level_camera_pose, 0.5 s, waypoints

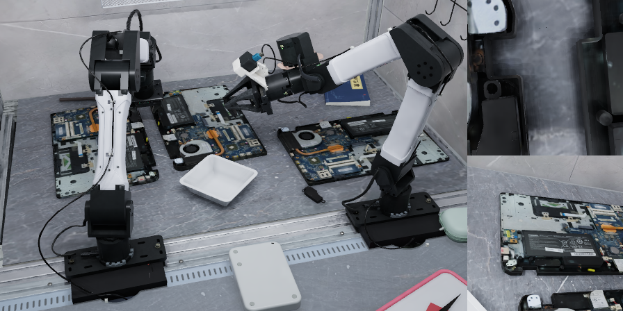R -11 682 1169, -95 32 -3, -12 -25 96, 20. L -247 839 1392, -9 91 41, 98 0 22, 43. Camera 880, 0 58 81, 100 0 0
R497671542405532497488475596020 L438710598491591541598500522043

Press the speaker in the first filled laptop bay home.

R510648533401495484495419558013 L438715596491593537598501522044
